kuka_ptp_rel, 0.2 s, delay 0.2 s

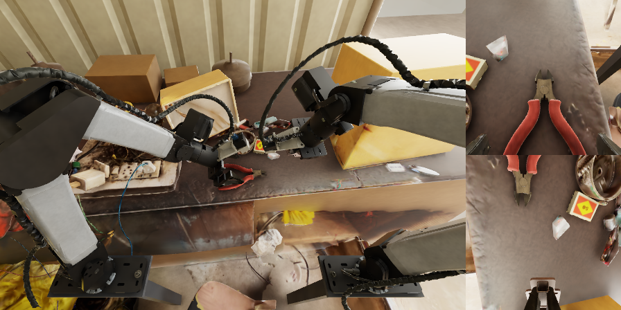R joints 28 83 61 -47 1 -74, 286 -160 123, 32 15 -93, 92 17 35, 8. L joints -35 106 50 5 36 35, 279 -9 43, 7 -78 -63, -99 -10 2, 92. Camera -79 4 557, 62 0 -78, 0 -100 0

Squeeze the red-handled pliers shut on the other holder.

R: PTP_REL {A1 0.22, A2 -3.18, A3 -4.06, A4 6.01, A5 0.06, A6 6.48}
R: GRIP(0.0)
L: GRIP(93.2)
